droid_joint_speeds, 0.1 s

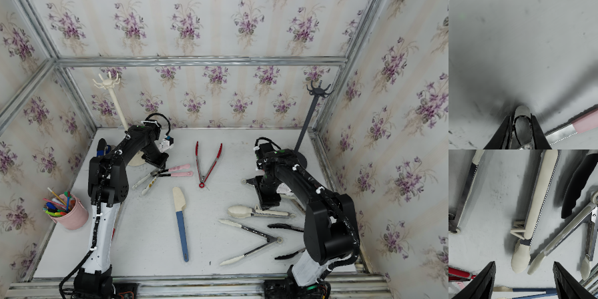R joints 14 95 72 -67 -5 96, 281 -217 112, 1 9 -100, -99 -15 -2, 62. L joints -10 146 127 -65 6 19, 506 200 16, 10 -13 -99, -49 -87 6, 21. Camera -136 -58 891, 65 -2 -76, -2 -100 2

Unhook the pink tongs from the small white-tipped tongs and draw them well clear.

[0.01, 0.05, 0.04, 0.19, -0.23, -0.59, 0.33, 0.00, 0.00, -0.01, 0.00, 0.00, 0.00, 1.00]
